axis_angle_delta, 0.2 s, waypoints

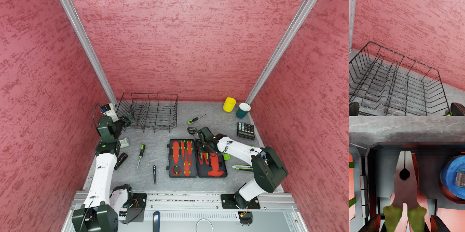R 288 -137 50, 31 4 -95, 0 -100 -4, 57. L 368 330 312, 98 -4 -21, 5 -90 43, 99. Camera -113 58 898, 62 0 -78, 1 -100 1

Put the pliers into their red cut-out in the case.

right position: 0.0 0.0 -1.2; rotation: -0.69 0.71 0.11 1.6; gripper: 1.6
left position: 0.0 0.0 0.0
